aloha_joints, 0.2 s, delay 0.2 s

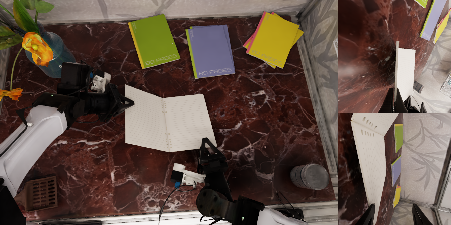R joints 67 76 15 28 55 -60, 232 -111 104, 94 13 -31, 31 0 95, 54. L joints -13 106 70 -27 40 -48, 378 103 101, 18 -71 -68, 35 -60 72, 3. Camera 154 8 758, 27 -3 -96, -6 -100 2
[-0.219, 1.852, 1.213, -0.468, 0.700, -0.837, 0.03, 1.167, 1.325, 0.258, 0.487, 0.956, -1.049, 0.57]

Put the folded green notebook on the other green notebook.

[-0.215, 1.845, 1.208, -0.457, 0.680, -0.850, 0.00, 1.168, 1.327, 0.250, 0.413, 0.942, -1.042, 0.56]
